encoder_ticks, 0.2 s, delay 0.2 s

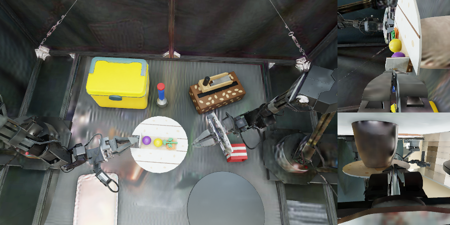R joints -32 18 62 -59 -81 6, 10 -105 95, -44 89 -10, -89 -45 0, 0. L joints -26 6 66 -51 -71 105, 2 98 140, 35 -92 -15, -5 14 -99, 0. Camera -189 -24 871, 37 2 -93, 6 -100 0
1685,2257,2755,1375,1131,2119,0,1749,2122,2795,1462,1245,3245,0

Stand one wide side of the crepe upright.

1685,2257,2755,1375,1131,2119,0,1535,2241,2804,1275,1080,3153,26
